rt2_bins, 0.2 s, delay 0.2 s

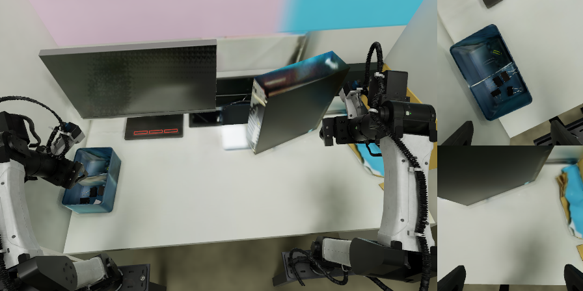R 278 -353 302, 48 1 -88, 1 -100 0, 94. L 258 367 247, 33 -13 -93, -50 -87 -5, 75. Camera -86 -10 889, 51 -3 -86, -8 -100 -1

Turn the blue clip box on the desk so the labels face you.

0 128 128 128 128 128 128 0 125 131 121 138 132 103 96
